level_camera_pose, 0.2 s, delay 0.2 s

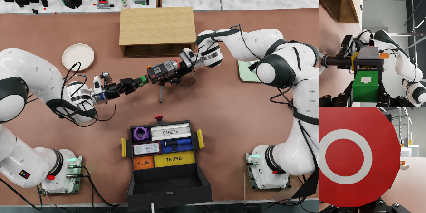R 6 938 483, -88 6 -46, -46 0 89, 27. L -101 858 424, 94 0 33, 0 -100 0, 39. Camera 1048, 0 94 33, 100 0 0
R501734371412506454454500589027 L475714356594500533500400500039

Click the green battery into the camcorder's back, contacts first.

R501734371412506454454500589000 L476715357594501534501400500000
